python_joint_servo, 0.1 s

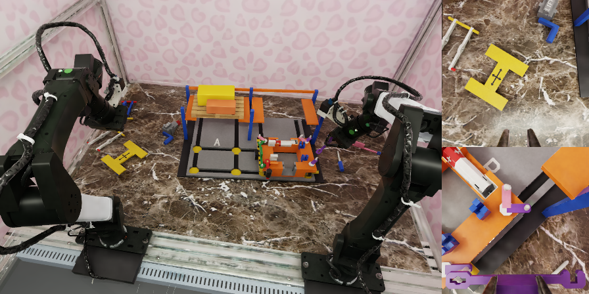R joints -9 96 71 -47 -25 -58, 372 -293 119, 32 36 -88, 78 -62 3, 31. L joints 14 60 64 -67 6 12, 240 342 208, 42 0 -91, -1 -100 0, 16. Camera -278 -32 746, 67 10 -74, 15 -99 0
right.servo_j([-0.163, 1.677, 1.247, -0.824, -0.430, -1.013])
right.gripper.move(0.031)
left.servo_j([0.252, 1.049, 1.120, -1.162, 0.112, 0.217])
left.gripper.move(0.016)

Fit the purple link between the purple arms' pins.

right.servo_j([-0.165, 1.671, 1.216, -0.813, -0.438, -1.029])
right.gripper.move(0.000)
